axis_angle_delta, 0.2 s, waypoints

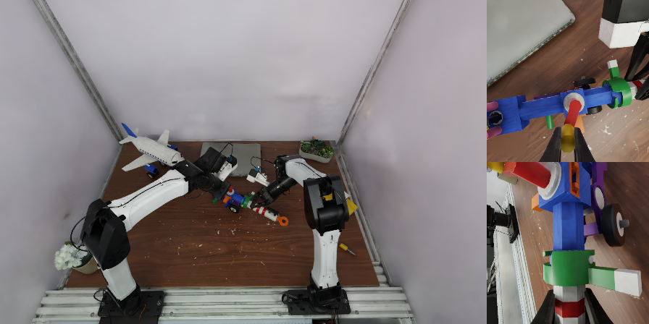R 321 -105 91, -28 74 -61, 62 -34 -70, 28. L 353 13 162, 39 -32 -87, -65 -76 -1, 14. Camera -120 -53 896, 63 -1 -78, -1 -100 1

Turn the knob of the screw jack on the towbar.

right position: 0.0 0.0 0.0; rotation: -0.77 -0.63 -0.05 0.1; gripper: 1.4
left position: -1.1 -1.0 -0.3; rotation: -0.77 0.55 -0.33 0.6; gripper: 1.3
